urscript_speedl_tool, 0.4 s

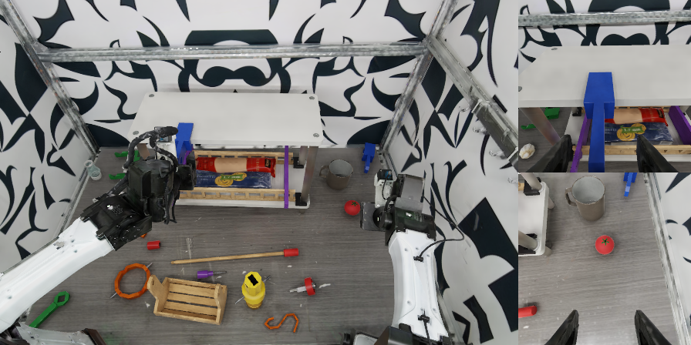R 295 692 427, 6 79 61, 100 0 -9, 53. L -193 531 488, 3 27 96, 100 2 -3, 61. Camera 889, 0 77 63, 100 1 0

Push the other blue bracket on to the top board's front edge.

speedl(in_tool([0.041, 0.036, 0.098, -0.03, 0.16, 0.06]), a=5) # right
rq_move(111) # right
speedl(in_tool([-0.015, -0.016, -0.078, 0.01, -0.06, 0.01]), a=5) # left
rq_move(90) # left
